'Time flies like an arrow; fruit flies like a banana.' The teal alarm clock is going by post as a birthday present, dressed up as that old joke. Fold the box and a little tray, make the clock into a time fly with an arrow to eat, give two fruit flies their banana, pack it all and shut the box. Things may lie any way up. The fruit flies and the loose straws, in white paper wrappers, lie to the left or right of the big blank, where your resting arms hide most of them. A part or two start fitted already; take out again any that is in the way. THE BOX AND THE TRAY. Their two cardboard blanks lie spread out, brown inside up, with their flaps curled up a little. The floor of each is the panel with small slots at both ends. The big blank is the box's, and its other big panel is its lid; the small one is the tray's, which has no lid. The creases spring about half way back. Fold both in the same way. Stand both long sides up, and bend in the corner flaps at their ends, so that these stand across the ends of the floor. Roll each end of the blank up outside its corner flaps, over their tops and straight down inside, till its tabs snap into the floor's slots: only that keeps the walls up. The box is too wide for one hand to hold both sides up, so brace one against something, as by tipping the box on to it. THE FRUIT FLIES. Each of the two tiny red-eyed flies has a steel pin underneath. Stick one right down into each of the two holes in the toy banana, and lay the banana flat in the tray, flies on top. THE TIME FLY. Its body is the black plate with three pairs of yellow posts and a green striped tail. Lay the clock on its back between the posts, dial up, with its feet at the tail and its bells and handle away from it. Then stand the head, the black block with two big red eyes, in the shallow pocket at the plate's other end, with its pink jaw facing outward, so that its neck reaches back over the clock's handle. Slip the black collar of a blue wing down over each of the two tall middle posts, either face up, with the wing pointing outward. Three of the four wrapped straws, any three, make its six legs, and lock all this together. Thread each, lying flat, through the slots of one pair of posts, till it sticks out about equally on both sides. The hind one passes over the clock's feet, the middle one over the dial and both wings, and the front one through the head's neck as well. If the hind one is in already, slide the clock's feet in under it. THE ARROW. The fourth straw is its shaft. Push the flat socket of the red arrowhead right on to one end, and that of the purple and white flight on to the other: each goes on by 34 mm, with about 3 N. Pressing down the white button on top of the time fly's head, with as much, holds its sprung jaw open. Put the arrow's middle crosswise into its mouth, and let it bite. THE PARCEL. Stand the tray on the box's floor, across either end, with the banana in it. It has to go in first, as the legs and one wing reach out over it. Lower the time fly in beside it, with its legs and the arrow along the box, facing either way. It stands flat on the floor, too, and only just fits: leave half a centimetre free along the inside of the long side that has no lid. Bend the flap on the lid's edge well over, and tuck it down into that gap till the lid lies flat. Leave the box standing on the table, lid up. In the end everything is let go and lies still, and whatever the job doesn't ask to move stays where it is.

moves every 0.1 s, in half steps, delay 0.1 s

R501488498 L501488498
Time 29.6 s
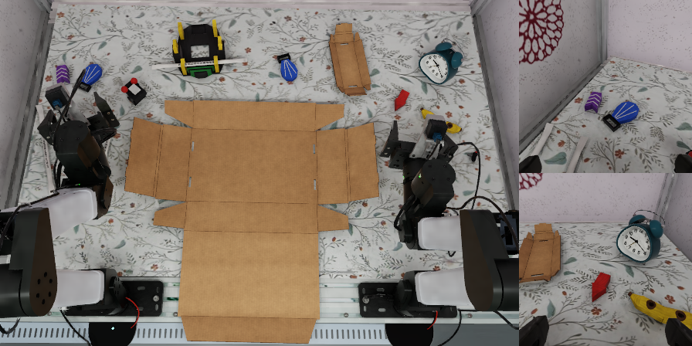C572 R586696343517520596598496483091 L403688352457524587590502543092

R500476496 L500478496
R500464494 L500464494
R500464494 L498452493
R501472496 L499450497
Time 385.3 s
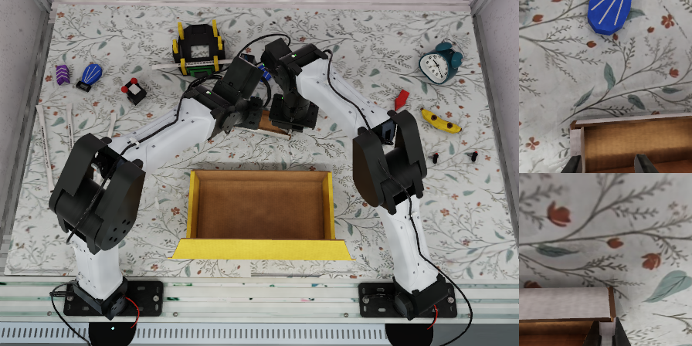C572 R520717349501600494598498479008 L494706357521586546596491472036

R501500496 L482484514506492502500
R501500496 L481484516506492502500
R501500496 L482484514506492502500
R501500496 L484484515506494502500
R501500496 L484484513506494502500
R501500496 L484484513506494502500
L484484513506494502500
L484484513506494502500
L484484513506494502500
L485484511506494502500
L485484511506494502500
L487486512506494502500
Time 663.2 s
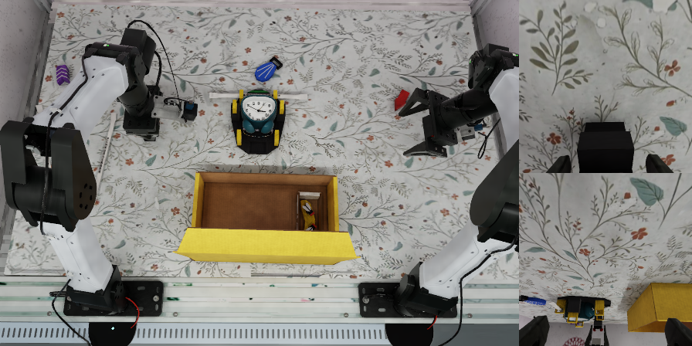C572 R578696338448586499500499400091 L440709347501600498498498400051

L500520500
L500514500
L500508500
L500506500
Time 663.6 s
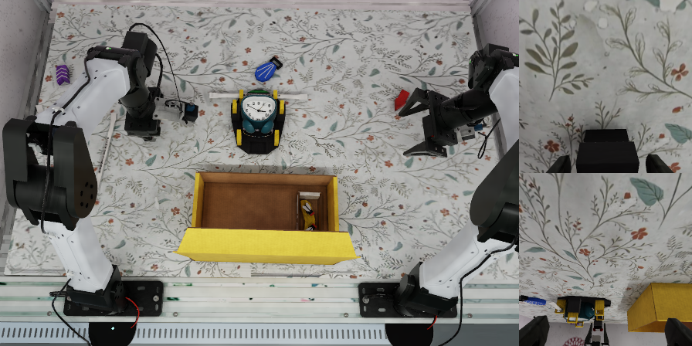C572 R578696338448586499500499400091 L440711347501600498498498400051

L499504497
L499504497
L500504496
L500504496
L500504496
L500504496
L500504496
L499502497
hold
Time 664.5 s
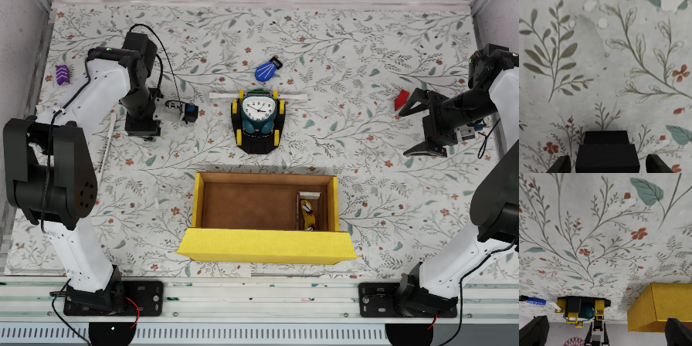C572 R578696338448586499500499400091 L440711347501600498498498400051

hold
L500502500500498500492
L500502500500498500492
L500502500500498500484
L499502497500498500484
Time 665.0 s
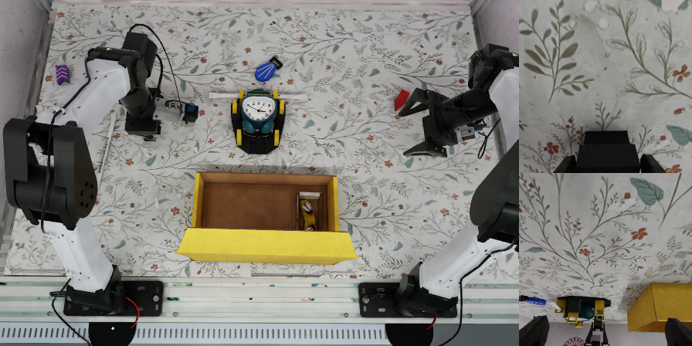C572 R578696338448586499500499400091 L440711347501600498498498400043

L499502497498498499484
L499502497498500499492
L499502497498498499492
L499502497498498499492
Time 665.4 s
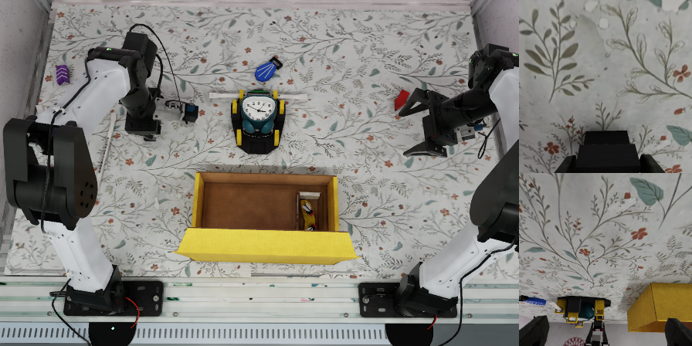C572 R578696338448586499500499400091 L440711347501600498498498400043

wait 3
L499500497
L499500497500500500490
hold
L499498497
L499498497
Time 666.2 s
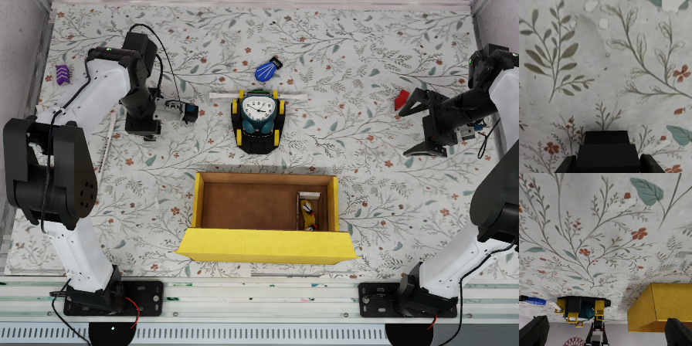C572 R578696338448586499500499400091 L440711347501600498498498400043

L499496497
L498496499
L499496497
L499496497
L499496497
L499496497
L499496497
hold
L498496499
hold
hold
L501496498500500500506
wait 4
L499496497500500500514
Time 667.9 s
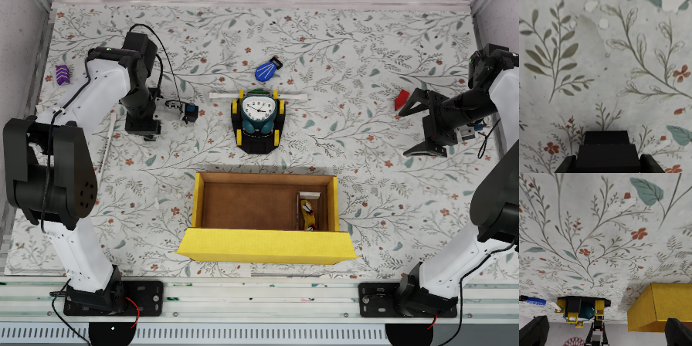C572 R578696338448586499500499400091 L440711347501600498498498400043

L499496497500500500508
hold
hold
hold
